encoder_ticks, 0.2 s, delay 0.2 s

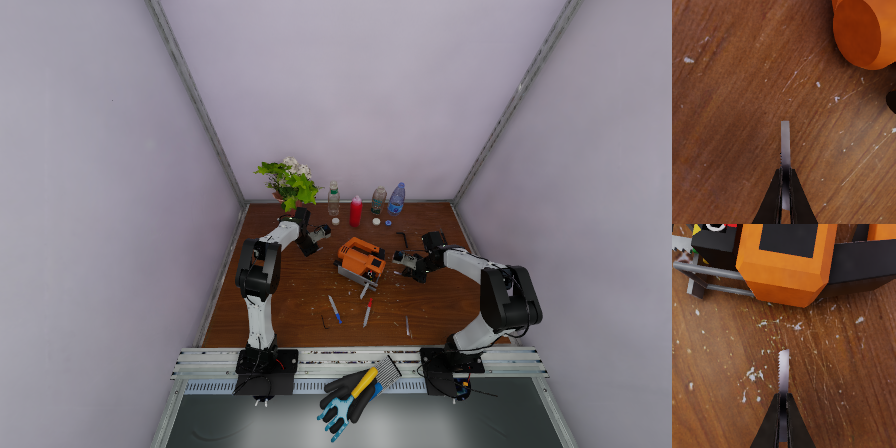R joints 8 95 53 -35 -25 -62, 305 -206 51, 15 43 -89, 94 -33 0, 6. L joints -12 117 84 -43 15 45, 418 175 53, 18 -30 -94, -86 -51 0, 6. Camera -116 87 895, 63 -1 -78, -1 -100 1
2134,3131,2646,1650,1762,1343,6,1913,3376,3003,1560,2218,2565,6

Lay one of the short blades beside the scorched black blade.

2040,3172,2718,1674,1805,1509,0,1820,3222,2908,1547,2111,2207,0
